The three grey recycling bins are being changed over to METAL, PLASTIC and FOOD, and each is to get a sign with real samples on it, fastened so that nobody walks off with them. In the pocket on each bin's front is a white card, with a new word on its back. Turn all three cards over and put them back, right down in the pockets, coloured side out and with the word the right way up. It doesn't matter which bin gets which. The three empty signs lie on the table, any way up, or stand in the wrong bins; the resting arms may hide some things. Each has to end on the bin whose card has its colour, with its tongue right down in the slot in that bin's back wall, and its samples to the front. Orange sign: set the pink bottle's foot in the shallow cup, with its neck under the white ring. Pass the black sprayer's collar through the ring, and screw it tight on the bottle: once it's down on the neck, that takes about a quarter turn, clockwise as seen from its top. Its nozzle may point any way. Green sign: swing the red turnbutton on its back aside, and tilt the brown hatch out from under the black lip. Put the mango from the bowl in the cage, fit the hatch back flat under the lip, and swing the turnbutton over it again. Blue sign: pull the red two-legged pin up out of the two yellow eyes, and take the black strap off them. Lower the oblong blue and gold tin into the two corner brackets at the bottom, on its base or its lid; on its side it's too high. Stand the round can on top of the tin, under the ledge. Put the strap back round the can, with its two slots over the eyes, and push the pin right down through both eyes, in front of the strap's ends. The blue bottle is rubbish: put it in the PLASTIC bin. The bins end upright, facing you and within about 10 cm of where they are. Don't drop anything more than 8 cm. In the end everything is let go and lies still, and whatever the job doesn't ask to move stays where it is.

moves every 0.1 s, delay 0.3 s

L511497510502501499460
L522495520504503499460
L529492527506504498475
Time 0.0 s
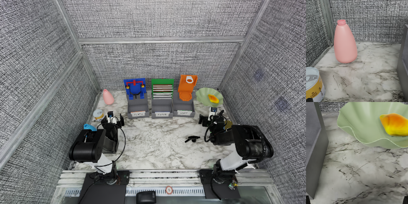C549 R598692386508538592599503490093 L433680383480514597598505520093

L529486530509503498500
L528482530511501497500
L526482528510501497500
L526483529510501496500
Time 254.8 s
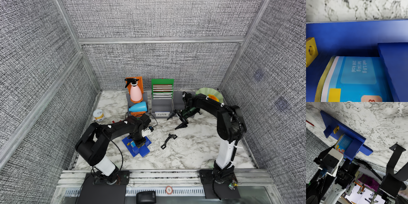C549 R531681364423557471561552440078 L480710339496600498563501422048

L506499492498498497490
L506500493498499497490
L506499494498499497490
L505499495
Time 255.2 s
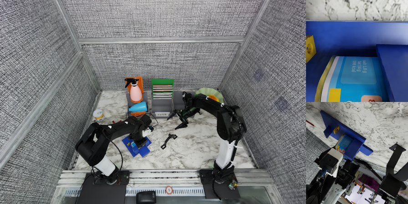C549 R531681364423557471561552440078 L481710339497600498565501424048

L504499496
L504499496
L504499496
L503499497
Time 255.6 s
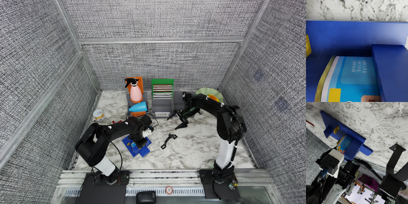C549 R531681364423557471561552440078 L481710338497600497566500425048

L502499498
hold
hold
hold
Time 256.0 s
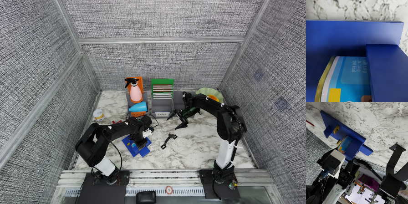C549 R531681364423557471561552440078 L482710337499600496566498425048

L500499501501500500515
L500499501501500500515
L500500501500500500514
hold
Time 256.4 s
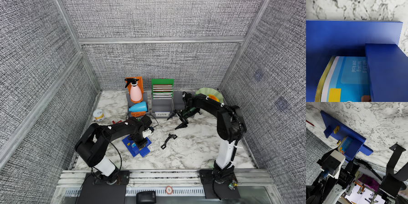C549 R531681364423557471561552440078 L482710337499600496566498425048

L499502500
L499502500
L499491500
L499479501
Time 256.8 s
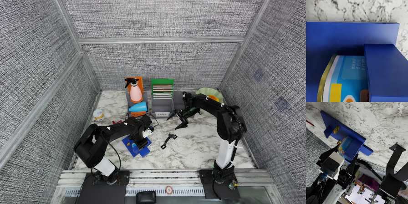C549 R531681364423557471561552440078 L482709337500600497566497425062

L500468501
L500461502
L491464503502498499531
L481469503503495498531
L468479506506491496516
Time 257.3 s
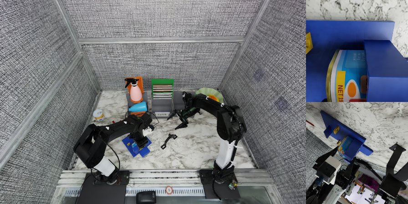C549 R531681364423557471561552440078 L483701338500600497566498425069

L460485511509489494500
L465492510508491495500
L466496512509492494500
L467496515510492493500
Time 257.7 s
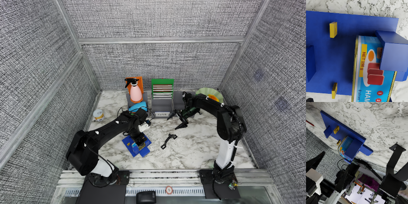C549 R531681364423557471561552440078 L473693341505600504575499434093

L470497515510492493500
L470494517512493492500
L469494518513493492500
L471495517512494493500
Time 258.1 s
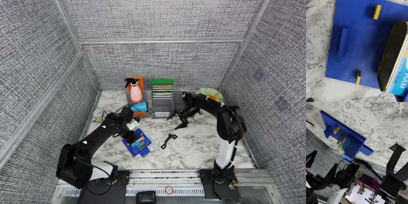C549 R531681364423557471561552440078 L461692344509599513583499445093

L471493518513494493500
L470493520514494492500
L472494519513494493500
L471495521514495493500
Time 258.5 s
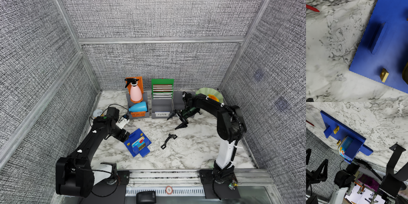C549 R531681364423557471561552440078 L450690348514596524590498456093

L470495524516495493500
L471496524515495494500
L471498527516496495500
L471500531517497495500
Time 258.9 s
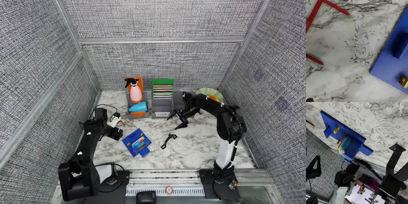C549 R531681364423557471561552440078 L439689353517592535595495468093

L470501530516496496500
L469502533517496498500
L469502536519497499500
L468503537519496499500
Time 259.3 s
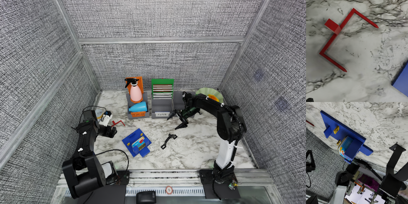C549 R531681364423557471561552440078 L430690358518587545597493476093

L466504539520496500500
L465503541521496501500
L464503542522495501500
L463502543522494502500
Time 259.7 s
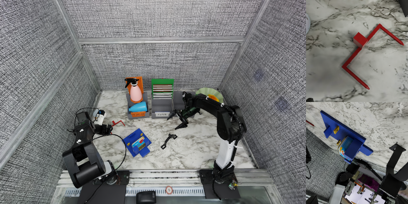C549 R531681364423557471561552440078 L419694368516580558598493482093

L462501543522494502500
L463498541522494502500
L470495532519496502500
L474492529517496503500
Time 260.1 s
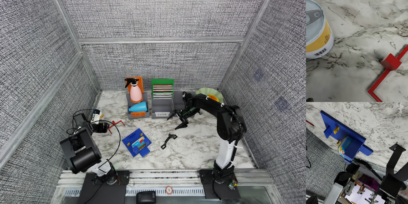C549 R531681364423557471561552440078 L409699378513571569599493488093

L477490526516497503500
L478493524514497503500
L479493521513497502500
L481491519512498503500
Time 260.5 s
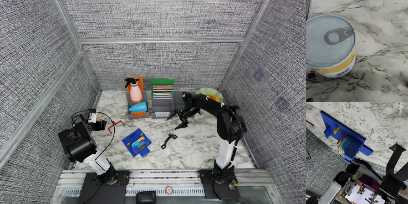C549 R531681364423557471561552440078 L403700384510563577600494492093

L482489517511498503500
L483488516511498503500
L483489516510498503500
L483489516510499503500
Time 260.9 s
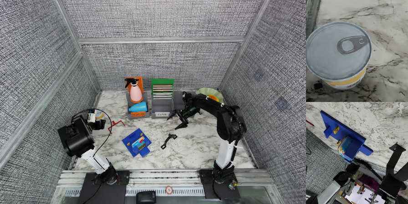C549 R531681364423557471561552440078 L400702387508559580600494495093

L484490515509499503500
L486489512508499503500
L489489510507500503500
L490489508506500503500
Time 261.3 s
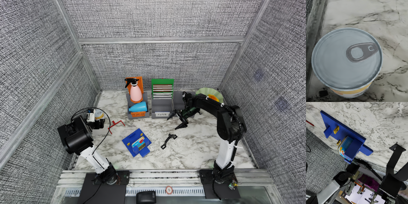C549 R531681364423557471561552440078 L398702389507556582600494496093

L491490508506500503500
L491491507506500503500
L491491507505500503500
L492493506504500503500
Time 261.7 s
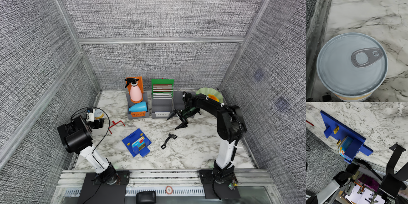C549 R531681364423557471561552440078 L397701390506555583600494496093

L495494504503500502500
L498497502
hold
hold
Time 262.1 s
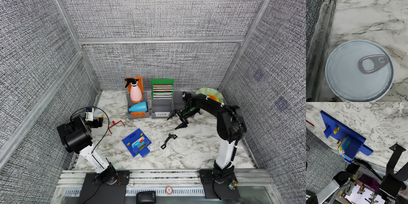C549 R531681364423557471561552440078 L395699392505551586600497496093

hold
hold
hold
hold
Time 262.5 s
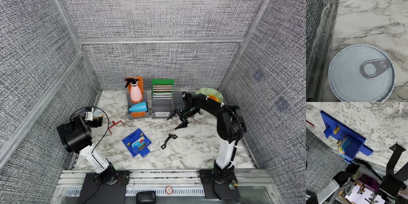C549 R531681364423557471561552440078 L395699392505551586600497496093

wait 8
L501505507
L502509514
L501507514
L500503518
L498498519503500503500
L497499521503500503500
L498498516503499503500
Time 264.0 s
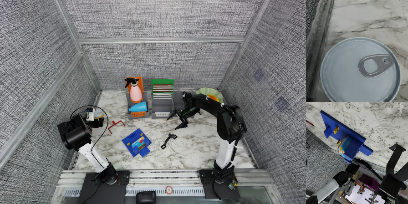C549 R531681364423557471561552440078 L395704394507553584600494496093

L498498514502499502500
L498496513503499503500
L498497514502499503500
L499499514502499502500
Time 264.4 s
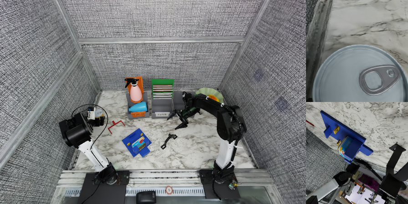C549 R531681364423557471561552440078 L395705397507553585600495495093

L499499515502499502500
L498498513502499502500
L498496510502499502500
L498494508502499503500
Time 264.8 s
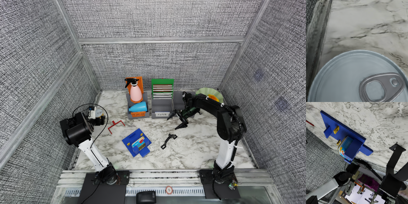C549 R531681364423557471561552440078 L395706400507553585600495495093

L499494507502499503500
L499495507502500503500
L499494507502500502500
L499495506502500502500
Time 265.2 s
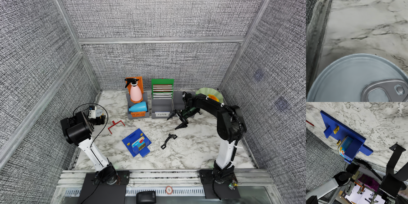C549 R531681364423557471561552440078 L395707401506553585600495496093

L499497504
hold
hold
L500501499500500500460
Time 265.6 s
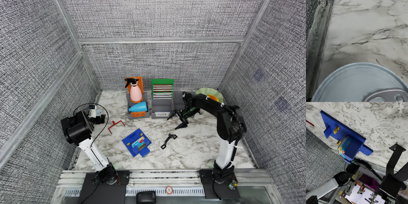C549 R531681364423557471561552440078 L395705403505551586600497495093

L500500500500500500460
L500501499500500500460
L500500499500500500460
L500500499500500500460
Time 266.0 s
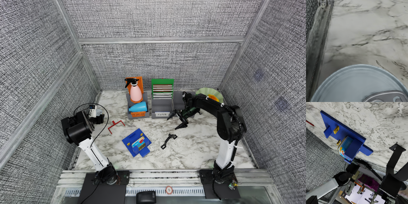C549 R531681364423557471561552440078 L395705403505551586600497496073

L500500499500500500460
hold
hold
hold
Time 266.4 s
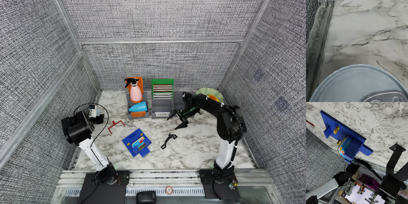C549 R531681364423557471561552440078 L395705403505551586600497496073

hold
L500490499
L501479499
L503470498499500499490
L505461497498499499490
L514461493493497498490
L524461490489495497490
L532466486485493496490
L534472482482491494490
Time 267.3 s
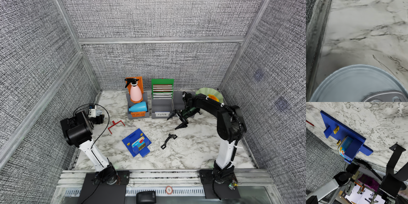C549 R531681364423557471561552440078 L398702399506559580600493498073

L533477477480489493490
L531480475478488493490
L532480473478488493490
L532479472478487493490
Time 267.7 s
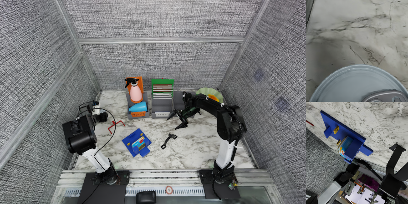C549 R531681364423557471561552440078 L410698394506574567599487506073

L533479471477487493490
L533479469477487493490
L534480468477487493490
L534480465476486493490
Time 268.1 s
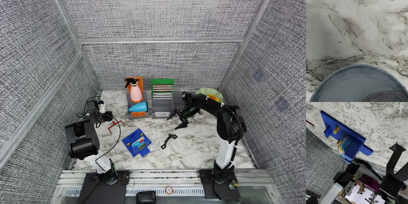C549 R531681364423557471561552440078 L422697387507588547597483518073

L535480464476486493490
L535481463475486493490
L535484462474486492490
L536488460471487492490
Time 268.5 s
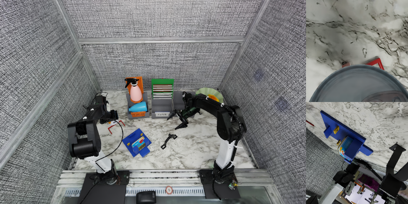C549 R531681364423557471561552440078 L432694381509595530594482529073

L537490458470487492490
L539488456470487491490
L540486455470487491490
L540484453469487491490
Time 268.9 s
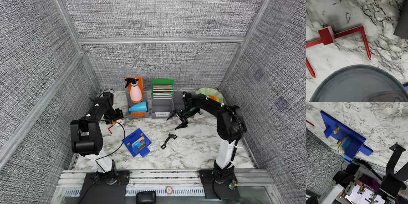C549 R531681364423557471561552440078 L443691374514599509589484542073

L539484455469487491490
L537483455470488491490
L532483458472489492490
L528482461475490493490
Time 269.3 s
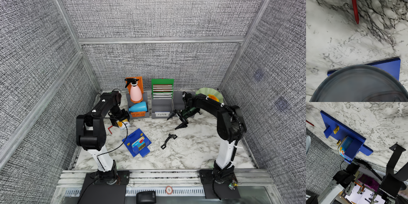C549 R531681364423557471561552440078 L455691367522597489584487553073

L524483464477491494490
L522485466479492495490
L517491469482493496490
L513495472485495497490
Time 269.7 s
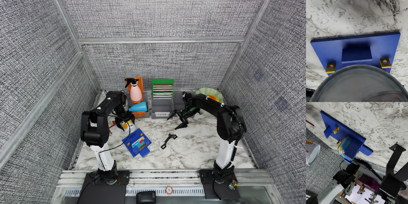C549 R531681364423557471561552440078 L463690360529592474579492561073

L509498474486496498490
L506500475487497499490
L505501478489498499490
L504501479490498499490
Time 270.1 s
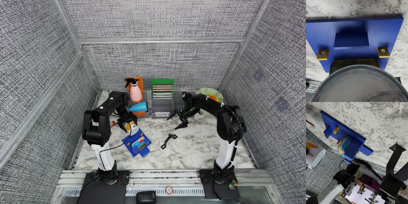C549 R531681364423557471561552440078 L467691357533589469577494564073

L504501479490498499490
L504501479490498499490
L504498480491498499490
L504496480491498499490
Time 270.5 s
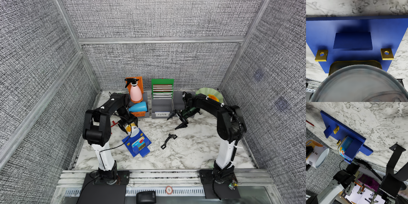C549 R531681364423557471561552440078 L468694356533589468576495565073

L503494481491498499490
L503492481490499499490
L503492480490499499490
L503491480490499499490
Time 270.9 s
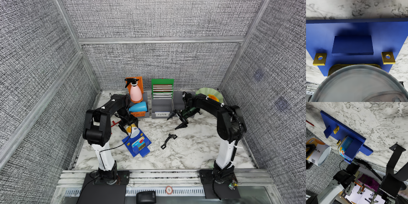C549 R531681364423557471561552440078 L468695356533589468576495565073

L502492480490499499490
L500492482491499500490
L499494485493499500490
L499495489495499500490
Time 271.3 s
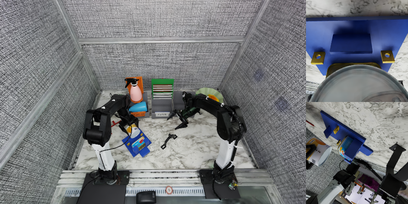C549 R531681364423557471561552440078 L469695355534588466576496565073

L499497493497500500490
L499498496
L499499498
hold
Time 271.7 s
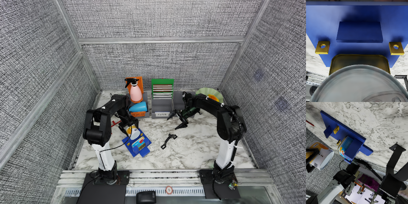C549 R531681364423557471561552440078 L469694351534586461575499566073

hold
hold
hold
L500502501
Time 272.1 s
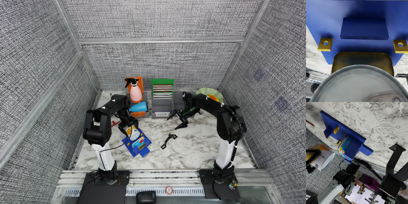C549 R531681364423557471561552440078 L469694350534585460575501566073

L501505501
L501506501
L502507502
L503508504503500500490
L503508504503500500490
L504508503503500500490
L505507502
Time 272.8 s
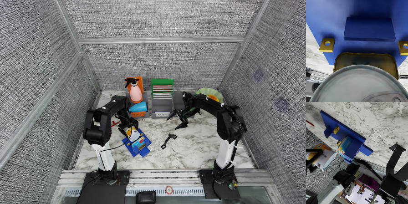C549 R531681364423557471561552440078 L469696349534585459575501566073

L505505502
L506504502
L506504500
L506504500
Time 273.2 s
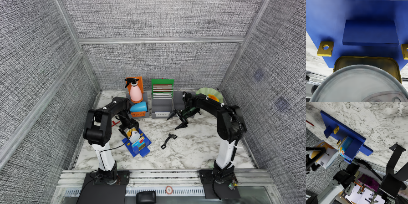C549 R531681364423557471561552440078 L469698348534585459576501565073

L506504500
L505504501
L505507501
L505510501
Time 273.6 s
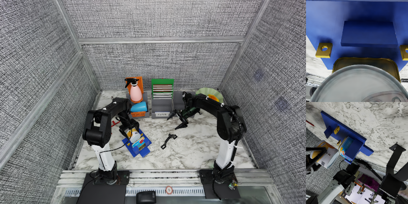C549 R531681364423557471561552440078 L470698348534586461575501566073

L505510501
L505513501
L500500500
hold
